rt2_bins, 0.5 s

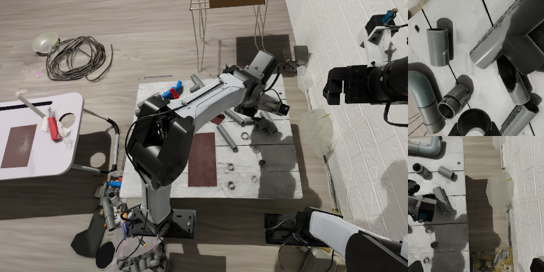R 273 -254 306, 45 1 -89, 0 -100 -1, 95. L 385 -75 85, 36 -18 -91, -84 37 -40, 25. Camera 0 0 700, 39 12 -91, 5 -99 -11

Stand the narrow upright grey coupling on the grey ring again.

0 128 128 128 128 128 128 0 125 138 131 75 125 175 195
